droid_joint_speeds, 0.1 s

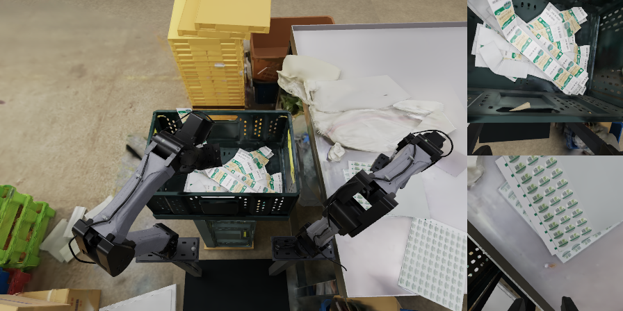R joints -55 90 79 -70 -4 -16, 190 -474 205, 15 -8 -98, -62 -79 -3, 29. L joints -33 69 75 -71 1 -41, 223 86 276, 34 -22 -91, 8 -96 27, 81. Camera -158 1 1008, 48 0 -88, -1 -100 -1

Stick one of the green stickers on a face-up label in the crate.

[-0.18, 0.34, 0.04, 0.16, 0.14, 0.13, 0.69, -0.39, 0.06, -0.17, 0.27, -0.01, -0.47, 0.13]
